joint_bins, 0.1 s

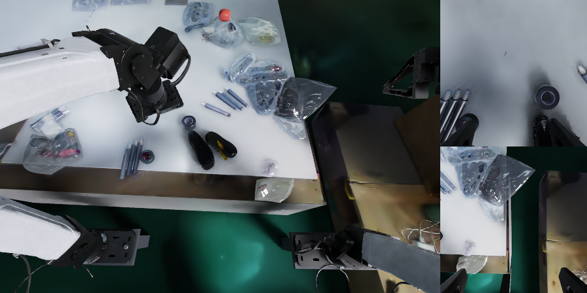R joints -13 76 98 -85 -6 -12, 270 -352 315, 47 1 -88, 0 -100 -1, 95. L joints -32 100 81 -57 -21 -57, 350 165 137, 38 19 -90, 46 -89 0, 75. Camera 33 -5 548, 44 -1 -90, 2 -100 2

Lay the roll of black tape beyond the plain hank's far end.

128 128 128 128 128 128 255 128 128 128 128 128 128 205
